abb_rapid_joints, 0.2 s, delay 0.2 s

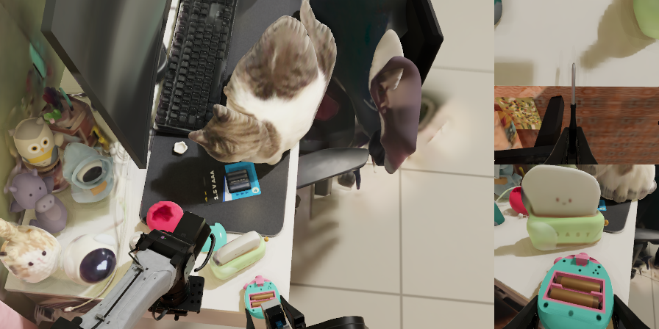R joints 92 110 6 50 69 52, 152 -39 13, 92 23 -30, 24 -97 0, 69. L joints -31 82 48 -63 2 -19, 160 127 61, -12 3 -99, -22 -98 0, 9. Camera -115 27 1219, 43 -5 -90, -11 -99 0
T_ROB_R: MoveAbsJ [91.7,110.4,6.0,49.6,68.7,52.4], vmax, fine, tool0;
T_ROB_R: g_MoveTo 68.8;
T_ROB_L: MoveAbsJ [-30.8,82.0,47.8,-62.9,2.1,-18.6], vmax, fine, tool0;
T_ROB_L: g_MoveTo 8.8;

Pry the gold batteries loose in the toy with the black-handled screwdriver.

T_ROB_R: g_MoveTo 62.9;
T_ROB_L: MoveAbsJ [-31.5,84.0,49.1,-75.9,7.2,-18.9], vmax, fine, tool0;
T_ROB_L: g_MoveTo 5.9;
